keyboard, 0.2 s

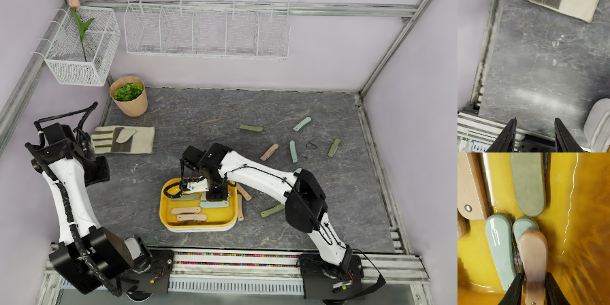R -19 841 305, 2 100 -1, -1 1 100, 25. L -377 744 319, -7 97 23, 96 0 29, 40. Camera 936, 2 88 48, 100 -2 0

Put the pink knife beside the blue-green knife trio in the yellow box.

R> d1 r25 i1 j2 z16 L> x1
